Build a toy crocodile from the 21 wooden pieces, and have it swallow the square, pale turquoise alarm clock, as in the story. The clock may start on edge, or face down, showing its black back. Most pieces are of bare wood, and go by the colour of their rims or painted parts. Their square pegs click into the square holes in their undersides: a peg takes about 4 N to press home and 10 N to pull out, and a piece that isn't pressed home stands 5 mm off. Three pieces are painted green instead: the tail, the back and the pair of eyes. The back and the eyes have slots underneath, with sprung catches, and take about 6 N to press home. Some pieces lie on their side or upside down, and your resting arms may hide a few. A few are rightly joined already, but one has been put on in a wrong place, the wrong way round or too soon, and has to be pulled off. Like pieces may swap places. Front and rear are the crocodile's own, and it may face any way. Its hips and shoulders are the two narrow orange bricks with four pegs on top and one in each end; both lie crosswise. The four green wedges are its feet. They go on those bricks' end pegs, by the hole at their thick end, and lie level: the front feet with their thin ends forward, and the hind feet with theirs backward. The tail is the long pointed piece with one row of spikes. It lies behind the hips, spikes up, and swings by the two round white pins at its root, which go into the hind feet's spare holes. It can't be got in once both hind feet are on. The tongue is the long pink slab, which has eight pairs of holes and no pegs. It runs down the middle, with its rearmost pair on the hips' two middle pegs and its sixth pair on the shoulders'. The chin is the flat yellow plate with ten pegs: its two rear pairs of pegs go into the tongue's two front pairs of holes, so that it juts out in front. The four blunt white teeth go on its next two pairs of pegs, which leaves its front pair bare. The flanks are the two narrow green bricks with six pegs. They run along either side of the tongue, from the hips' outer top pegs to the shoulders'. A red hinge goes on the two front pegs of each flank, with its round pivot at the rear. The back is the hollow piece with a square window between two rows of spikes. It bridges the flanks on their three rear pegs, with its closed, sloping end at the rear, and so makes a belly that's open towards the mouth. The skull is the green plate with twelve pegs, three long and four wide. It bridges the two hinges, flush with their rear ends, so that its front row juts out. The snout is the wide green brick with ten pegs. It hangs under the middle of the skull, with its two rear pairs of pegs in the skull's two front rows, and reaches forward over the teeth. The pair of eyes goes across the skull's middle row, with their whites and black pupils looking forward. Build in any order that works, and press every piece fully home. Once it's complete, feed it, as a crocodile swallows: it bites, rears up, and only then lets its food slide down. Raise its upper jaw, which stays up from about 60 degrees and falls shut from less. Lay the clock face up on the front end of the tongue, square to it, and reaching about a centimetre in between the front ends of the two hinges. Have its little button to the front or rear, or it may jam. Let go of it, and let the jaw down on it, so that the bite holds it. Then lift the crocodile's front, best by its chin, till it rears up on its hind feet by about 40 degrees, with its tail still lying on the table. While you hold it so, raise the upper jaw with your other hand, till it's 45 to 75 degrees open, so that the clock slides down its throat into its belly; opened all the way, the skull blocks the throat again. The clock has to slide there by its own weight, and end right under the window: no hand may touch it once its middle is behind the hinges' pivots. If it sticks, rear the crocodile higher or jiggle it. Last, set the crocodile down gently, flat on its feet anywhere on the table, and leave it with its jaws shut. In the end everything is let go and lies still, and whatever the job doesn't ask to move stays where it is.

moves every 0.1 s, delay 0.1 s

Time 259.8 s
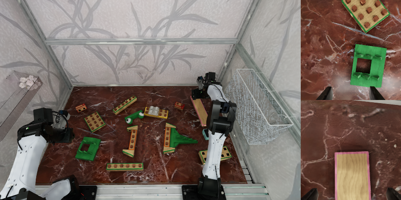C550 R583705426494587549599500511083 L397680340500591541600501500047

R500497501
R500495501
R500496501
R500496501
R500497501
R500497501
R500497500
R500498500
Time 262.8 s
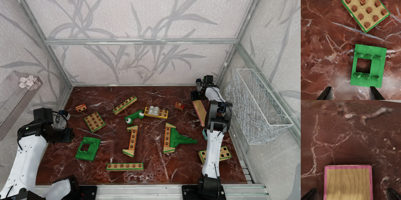C550 R584714432494586551599499512083 L397680340500591541600501500047

R497519499
R496519499
R497519498
R498516498497500501460
R498509498498500501460
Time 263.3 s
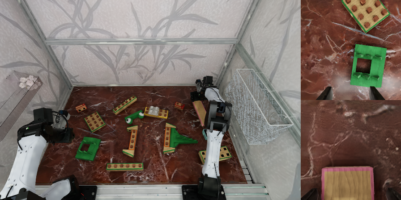C550 R583717432494586550599500512074 L397680340500591541600501500047

R498499499499500500460
R498496497499500500460
R497486496498499501460
R496477494497498501460
R484463487497491501490
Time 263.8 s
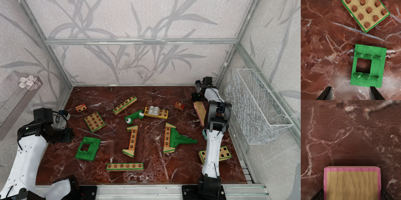C550 R583718431494587549599500512063 L397680340500591541600501500047

R472453481497484500490
R461449475497478499490
R455436475500474499490
R466439484503480499490
R468445484504479499490
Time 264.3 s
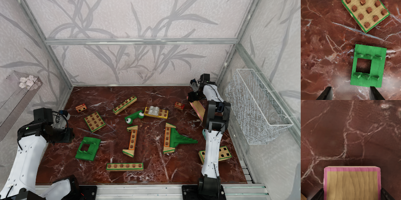C550 R573710426484590540595503531063 L397680340500591541600501500047

R468454482504478499490
R462465475502474499490
R457468472502472500490
R465472476502478500490
R465476475502478501490
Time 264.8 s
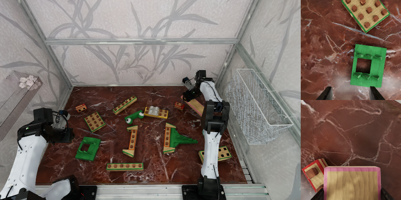C550 R560702421475590536584501555063 L397680340500591541600501500047

R465478473502478501490
R473478476502482501490
R469476475502481501490
R464475474503478502490
R470476477503482502490
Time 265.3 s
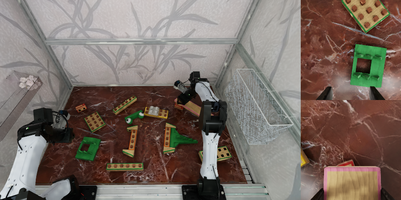C550 R549702415467590529569502572063 L397680340500591541600501500047

R467477474503480502490
R464477473503479502490
R471477475502482502490
R465478474503481503490
R463479472503480504490
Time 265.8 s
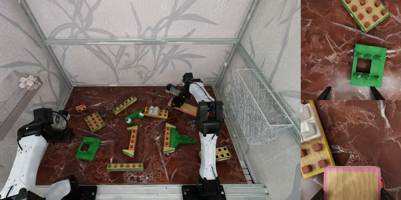C550 R538702409461589522552502585063 L397680340500591541600501500047

R467480474503482503490
R468485475504483503490
R474491476503485503490
R479494478502487503490
R482493483503489503490
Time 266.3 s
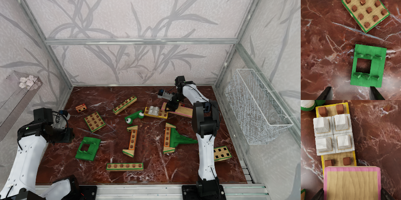C550 R525704401455589513532503595063 L397680340500591541600501500047

R485490487503491503490
R489492489503494503490
R492491491503495503490
R495493492502497502490
R496491493502497502490
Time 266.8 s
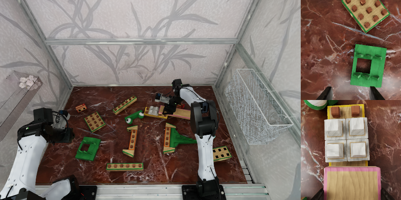C550 R521708399453588510525502597063 L397680340500591541600501500047

R495492494502497502490
R495494492501497502490
R495494491501497502490
R496493491500498502490
R496491492500498502490
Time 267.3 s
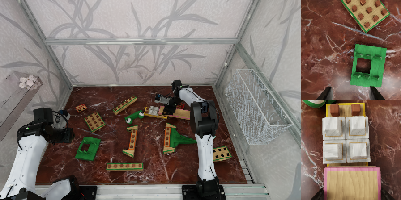C550 R521710399453588511524500597063 L397680340500591541600501500047

R496489492500498502490
R496489492500498502490
R496489492500498502490
R496489491499498502490
R497489492
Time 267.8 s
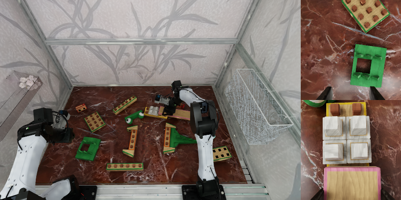C550 R521711399453587511524500597063 L397680340500591541600501500047

R498488495
R499489497
R500493498
R501498499
R501501499
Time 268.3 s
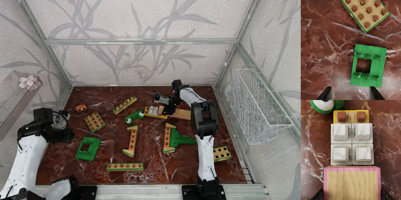C550 R520707398451587511522500598063 L397680340500591541600501500047

R501502499
R501502500
R501502501
R500502501
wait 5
R501504501
R501507502500499499490
R501510502
R501512502499499498490
R501512502
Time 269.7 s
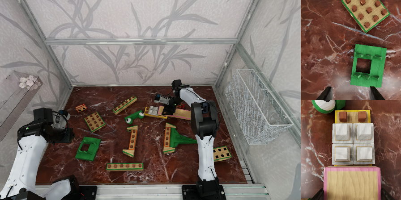C550 R520707397451587510522500598063 L397680340500591541600501500047

R501512502
R501512502
R501511502
R501511502
R501511502
R501509502
R501505502
R501500503
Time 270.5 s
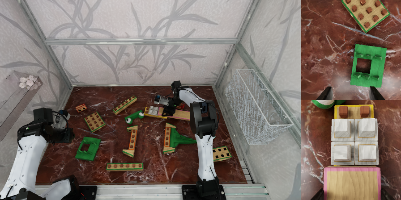C550 R520710397452587509521502598063 L397680340500591541600501500047

R500498502
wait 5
R501502500
R501503500
R501505500
R501506500
R502507500
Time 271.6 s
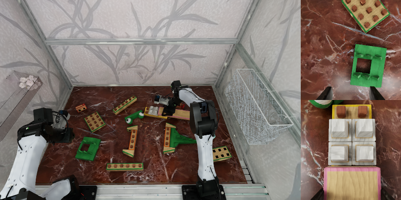C550 R520710398452587510521501598063 L397680340500591541600501500047

R502509500
R502509499
R503509498
R502507498
R503507498
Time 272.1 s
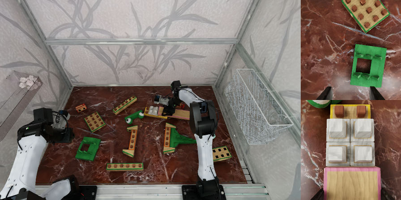C550 R520711398452587510521500598063 L397680340500591541600501500047

R503506498
R502506498
R502506497
R501505497
R501505497
R501505497
R501505498
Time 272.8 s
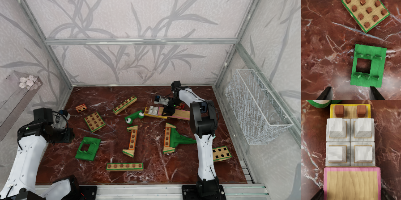C550 R520711398452587510521500598063 L397680340500591541600501500047

R502505498
R502504498
R502504498
R502504498
R502504498
R502504499
R502504499
R502504499
R502504499
R502504499
R501503499
R501503499
R501503499
R501503499
R501503499
R501503499
R501503499
R500501499
R500499499
R500499498
R499498497498500498490
R499498497
R499498497
R499498497
R499498497
R500498497
R499498498
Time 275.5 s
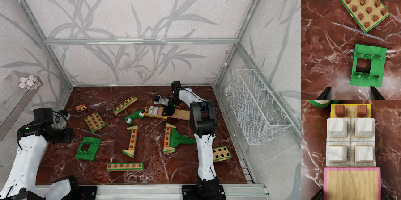C550 R520712398453588509520501598063 L397680340500591541600501500047

R499495501
R499493502
R499494502
R498494502
R498494502
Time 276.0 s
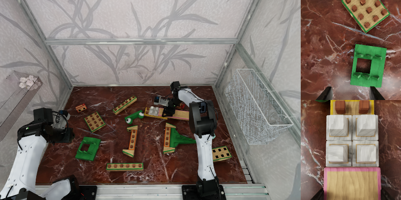C550 R520712397455589508520502598063 L397680340500591541600501500047

R498494503
R498494503
R498495503
R498495503
R498495503
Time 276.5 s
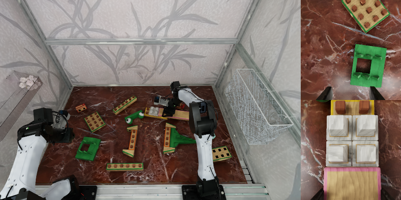C550 R520712397455589507521503598063 L397680340500591541600501500047

R498497503502500503490
R498498502503500503490
R499499502503500504490
R499501500502500505490
R500499500502500504490
R499499500502500502490
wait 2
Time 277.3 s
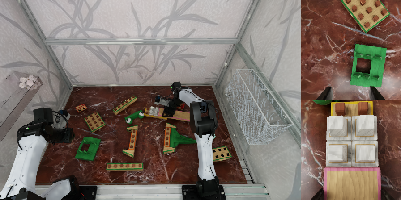C550 R520712397451587507521504598063 L397680340500591541600501500047

hold
hold
hold
hold
hold
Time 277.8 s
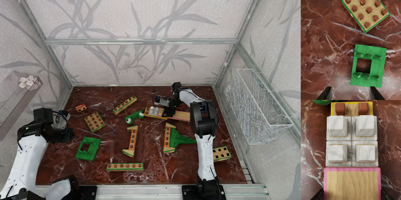C550 R520712397451587508521502598063 L397680340500591541600501500047

hold
R504506495497500498490
R506514490494500496490
R527559459479500482490
R546604428465500469490
R546601429465500470490
R545596432466500471490
R545592432466500471490
R544591432466500471490
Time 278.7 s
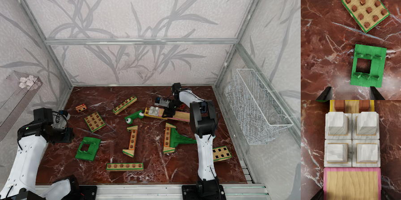C550 R520714397451587509521502598063 L397680340500591541600501500047

R522541465482500486490
R501490498497500500490
R500488500498500501490
R498487501498500501490
R498489503
R498490505
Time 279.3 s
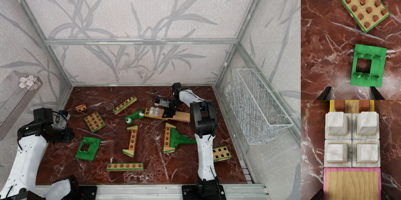C550 R521713396452587507521504598063 L397680340500591541600501500047

R498492504
R498494503
R498493504
R498494504
R498495504
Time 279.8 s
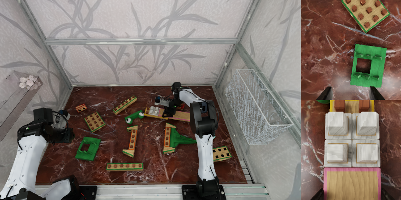C550 R521712396452587507521504598063 L397680340500591541600501500047

R499498502
hold
R499502499
R499502499
R499502500
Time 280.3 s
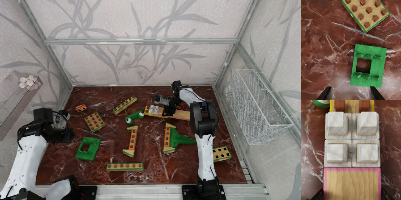C550 R520710397452587508521503598063 L397680340500591541600501500047

R499502500
R499502500
hold
hold
hold
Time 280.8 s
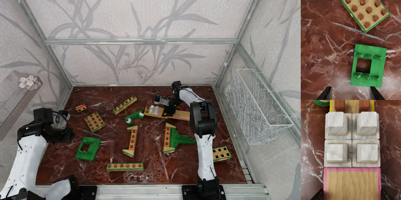C550 R520711397452587507521504598063 L397680340500591541600501500047

hold
R499502500
R500506500
R501509499
R501511499
R501511497499500499520
R501510496499500499520
R501508496498500499518
R503509495
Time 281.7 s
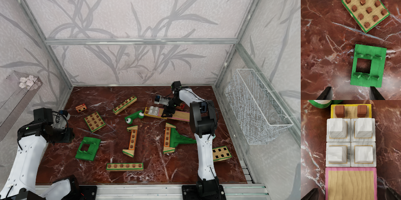C550 R520711398450586509521502598081 L397680340500591541600501500047

R503509494497500498500
R503509494498500498500
R504507493497500498500
R506504493497500498500
R508494494497500498500
R511487493497500497500
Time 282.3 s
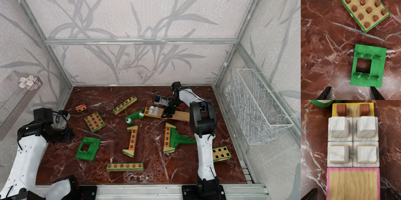C550 R520712397450587507521504598081 L397680340500591541600501500047

R516477493498501494500
R520468495499501491500
R521462499502500486500
R520458501504500482500
R519467500504499481500
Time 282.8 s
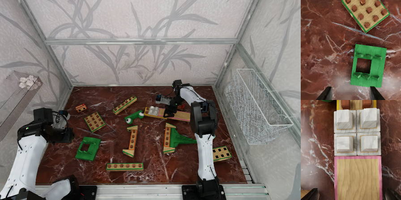C550 R523708396456590504523507597081 L397680340500591541600501500047

R518479496503499480500
R514487493501499483500
R511488494501499488500
R510486498503500492500
R509486501503500494500
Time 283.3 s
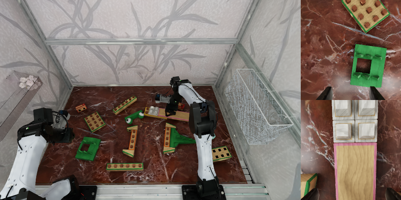C550 R527705395471596503522504597081 L397680340500591541600501500047

R507486501503500495500
R506486501503500496500
R506486501503500497500
R504487501503500497500
R503487501503500498500
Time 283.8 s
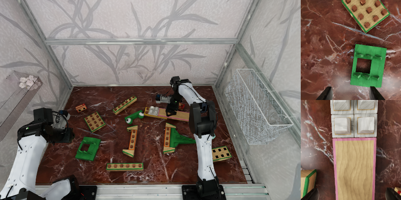C550 R528704395474597503523503597081 L397680340500591541600501500047

R501490502
R500494501
hold
R499503499
R499503499
